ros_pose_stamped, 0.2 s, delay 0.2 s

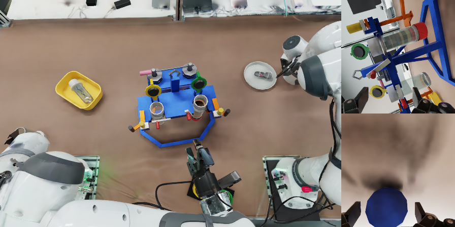R 542 -735 32, 0 -70 -71, 100 -1 1, 84. L 91 -30 281, 94 29 -17, -25 27 -93, 70. Camera -14 30 934, 33 2 -94, 0 -100 -2
right_pose: {position: {x: 0.5416, y: -0.7353, z: 0.0320}, orientation: {x: 0.659, y: 0.649, z: -0.267, w: 0.270}}
right_gripper: {position: 0.0843}
left_pose: {position: {x: 0.0912, y: -0.0301, z: 0.2807}, orientation: {x: -0.528, y: 0.554, z: -0.290, w: 0.575}}
left_gripper: {position: 0.0699}

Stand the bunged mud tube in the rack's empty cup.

right_gripper: {position: 0.0848}
left_pose: {position: {x: 0.0934, y: -0.0520, z: 0.2569}, orientation: {x: -0.398, y: 0.647, z: -0.188, w: 0.623}}
left_gripper: {position: 0.0703}
